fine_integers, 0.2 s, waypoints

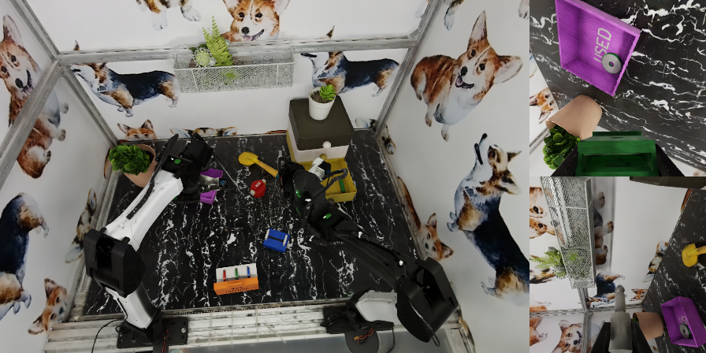R 386 -103 288, 95 27 -16, -14 -10 -99, 17. L 384 197 183, 39 26 -88, -91 -3 -41, 58. Camera -110 -26 954, 56 -3 -83, -6 -100 -1
38607,-10311,28795,-15026,10567,-9786,1717,38354,19734,18335,-19605,18033,-1555,5779

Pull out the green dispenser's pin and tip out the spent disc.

38599,-10317,28801,-15021,10578,-9793,280,35527,14621,17463,-22607,19443,-5470,4526
